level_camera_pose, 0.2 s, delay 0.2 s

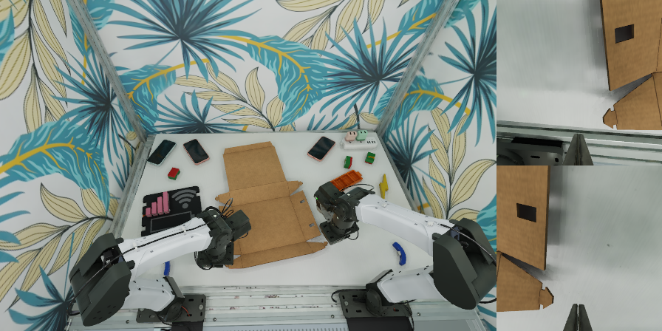R 278 798 326, 10 99 5, 92 -11 36, 0. L -114 790 241, -11 99 -1, 99 11 1, 0. Camera 859, -1 78 62, 100 2 0
R570699332510599505592489536000 L472698310489599499599511501000

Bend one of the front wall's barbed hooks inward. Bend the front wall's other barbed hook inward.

R570699331511599504592489537000 L472699311489599500599511503000
